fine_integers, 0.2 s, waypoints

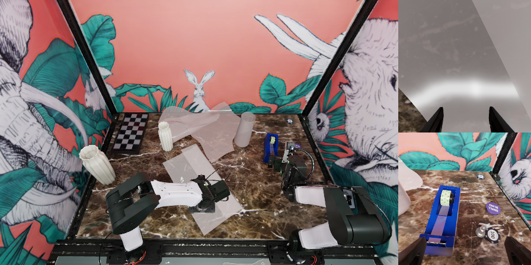R 376 -328 105, 91 -22 -35, -19 -97 13, 97. L 173 52 16, 24 1 -97, 2 -100 -1, 57. Camera -133 66 879, 64 0 -77, 0 -100 1
37609,-32773,10547,24205,-1193,16434,9703,17348,5249,1578,-31069,-231,-3840,5660

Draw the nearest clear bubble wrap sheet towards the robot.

37609,-32773,10547,24205,-1194,16434,9703,14299,3721,876,-31007,292,-3843,5570
